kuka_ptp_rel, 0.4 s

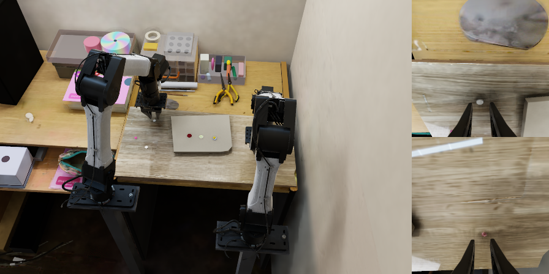R joints -4 103 61 -49 0 -4, 297 -192 29, 0 -1 -100, 20 -98 0, 23. L joints -18 112 72 -50 0 -18, 347 201 24, 1 0 -100, 21 -98 1, 25. Camera -445 -221 1056, 58 17 -80, 28 -96 0

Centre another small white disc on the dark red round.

R: GRIP(24.0)
L: PTP_REL {A1 -0.01, A2 -0.03, A3 -0.03, A4 0.05, A5 0.03, A6 -0.05}
L: GRIP(23.6)
